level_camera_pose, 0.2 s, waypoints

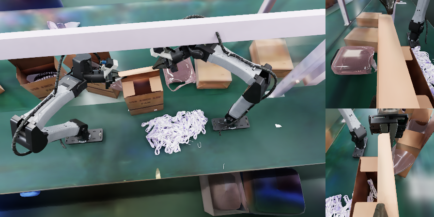R -40 711 493, -85 49 -18, -21 -1 98, 0. L -183 768 486, 93 30 20, 20 2 -98, 2. Camera 1048, -1 92 39, 100 1 0
R490678373415549482479499598000 L454692372593530520520502402002

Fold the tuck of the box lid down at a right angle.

R490680374415549481479501598000 L454692372594530519520502402000
